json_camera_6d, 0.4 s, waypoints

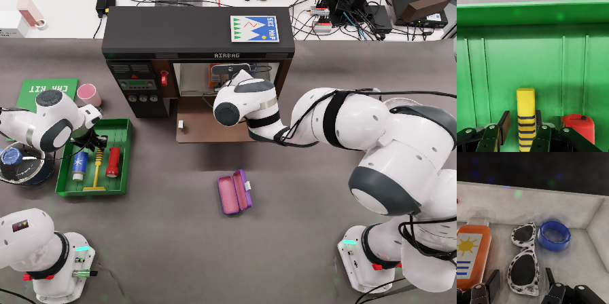R 26 -265 1027, 9 -47 88, 99 -3 -12, 60. L -528 -14 1098, -4 41 91, 100 -1 5, 35. Camera 1049, 3 -39 -92
{"right": {"position": [0.026, -0.265, 1.027], "rotation": [-0.085, -0.881, -0.466, 0.993, -0.034, -0.115], "gripper": 0.060}, "left": {"position": [-0.528, -0.014, 1.098], "rotation": [-0.030, -0.912, 0.409, 0.999, -0.011, 0.047], "gripper": 0.035}}

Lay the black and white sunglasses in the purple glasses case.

{"right": {"position": [0.025, -0.271, 1.037], "rotation": [-0.090, -0.881, -0.465, 0.994, -0.047, -0.103], "gripper": 0.060}, "left": {"position": [-0.523, -0.013, 1.107], "rotation": [-0.043, -0.917, 0.396, 0.999, -0.031, 0.037], "gripper": 0.036}}
